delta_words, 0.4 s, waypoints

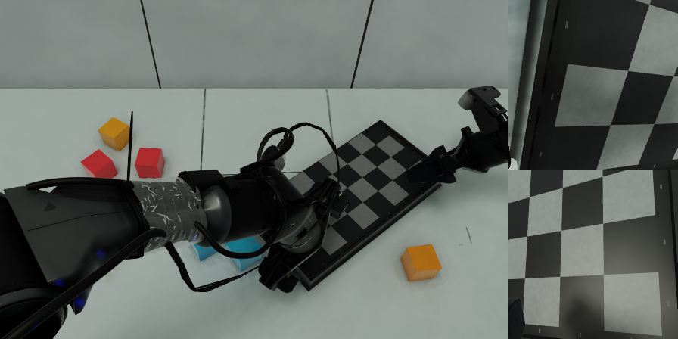R 284 560 418, -62 77 17, 70 45 55, 100. L 80 563 285, 33 91 25, 56 -40 72, 100. Camera 619, -1 80 60, 100 1 0

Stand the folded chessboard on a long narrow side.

R left 19 down 13 near 15 tipnear 2 ccw 2 tipleft 1 L right 15 down 11 away 14 tipaway 2 tipright 2
